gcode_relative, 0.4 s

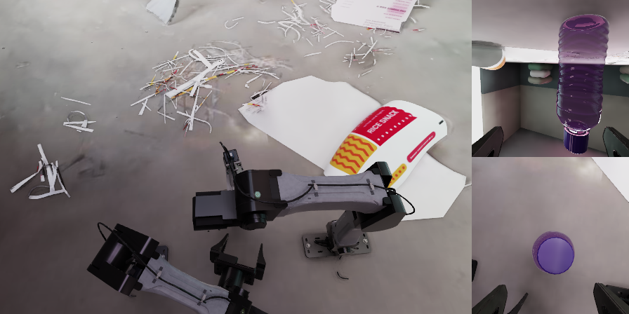R 81 -18 259, 51 8 -86, 19 -98 2, 83. L -3 -23 134, 88 -34 -34, 35 94 -2, 92. Camera -165 -10 898, 49 -1 -87, -7 -100 -2

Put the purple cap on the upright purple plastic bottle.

T1 G91 G1 X-0.3 Y0.1 Z-0.4 A-0.2 B0.0 C0.0 S82.8
T2 G91 G1 X0.1 Y0.0 Z-0.4 A-0.3 B-0.1 C0.2 S92.1
